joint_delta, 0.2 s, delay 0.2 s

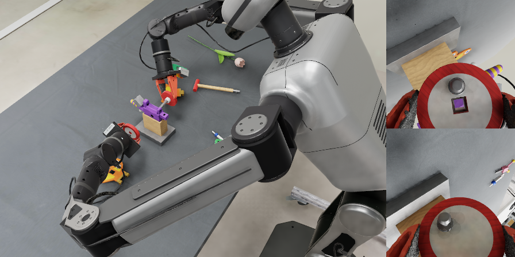R joints 25 159 -113 34 -81 148, 434 -77 109, -51 50 -70, -76 11 64, 59. L joints -13 132 -73 -3 18 -111, 448 118 109, 28 -81 -51, 85 -4 52, 60. Camera -115 694 983, 34 -58 -74, -86 -50 0

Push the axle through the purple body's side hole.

R499505501500505505459 L500500500500500500459
